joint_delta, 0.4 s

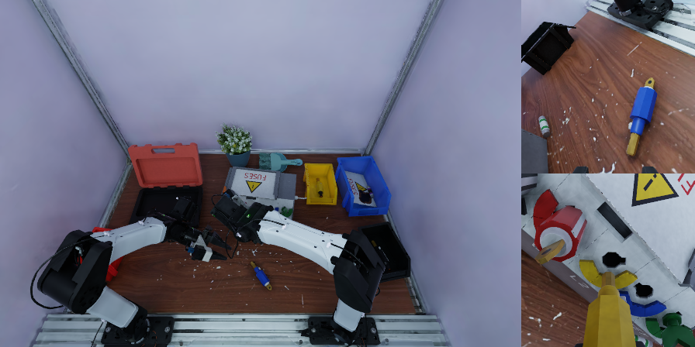R joints 57 99 82 -51 39 10, 298 -42 171, 68 -11 -73, 42 -75 50, 26. L joints -24 91 46 -28 69 107, 191 50 124, -27 -90 -34, -73 42 -54, 31. Camera -117 -69 877, 64 1 -77, 0 -100 -1

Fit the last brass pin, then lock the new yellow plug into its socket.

R491508493536509494489 L500500500500500500501
